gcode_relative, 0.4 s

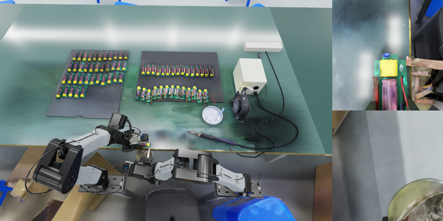R 126 150 -93, 50 37 -78, 86 -12 50, 7. L 189 153 16, 6 -59 -81, -100 -3 -6, 28. Camera -105 9 911, 48 2 -88, 3 -100 -1

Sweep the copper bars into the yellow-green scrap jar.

T1 G91 G1 X-0.5 Y0.2 Z-0.1 A0.0 B-0.2 C-0.2 S0.0
T2 G91 G1 X24.5 Y1.8 Z20.4 A-0.1 B0.2 C0.0 S0.0
